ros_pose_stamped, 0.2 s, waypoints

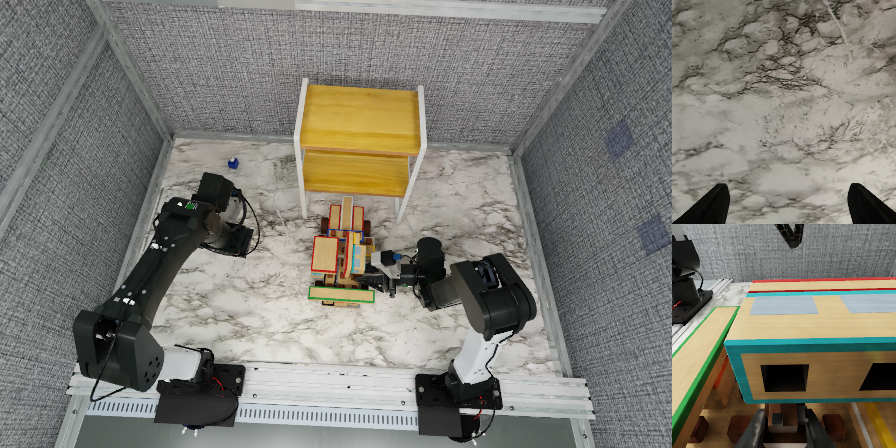R 257 -64 81, 3 99 -16, 100 -3 -2, 24. L 289 251 160, 25 -4 -97, -18 -98 0, 77. Camera -91 0 981, 48 0 -88, 4 -100 2
right_pose: {position: {x: 0.2570, y: -0.0636, z: 0.0807}, orientation: {x: -0.552, y: -0.527, z: -0.459, w: 0.456}}
right_gripper: {position: 0.0236}
left_pose: {position: {x: 0.2894, y: 0.2509, z: 0.1604}, orientation: {x: 0.988, y: -0.088, z: 0.125, w: 0.011}}
left_gripper: {position: 0.0768}

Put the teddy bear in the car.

right_pose: {position: {x: 0.2560, y: -0.0623, z: 0.0752}, orientation: {x: -0.568, y: -0.536, z: -0.438, w: 0.444}}
right_gripper: {position: 0.0000}
left_pose: {position: {x: 0.2894, y: 0.2508, z: 0.1604}, orientation: {x: 0.988, y: -0.089, z: 0.125, w: 0.011}}
left_gripper: {position: 0.0776}
